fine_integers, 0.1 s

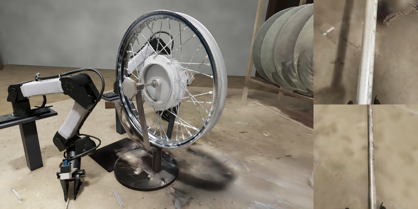R 314 -224 14, 64 -48 -60, -60 -80 -1, 24. L 227 455 95, 55 19 -81, 32 -95 0, 16. Camera 947 -460 593, -64 70 -33, 73 68 3
31387,-22376,1380,24512,-8206,12290,2447,22682,45524,9498,-28614,-4762,-9145,1636

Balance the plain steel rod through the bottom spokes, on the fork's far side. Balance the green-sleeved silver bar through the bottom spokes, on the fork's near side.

31210,-22686,1293,24581,-8121,12039,1980,22915,45595,9869,-28722,-4278,-9251,0
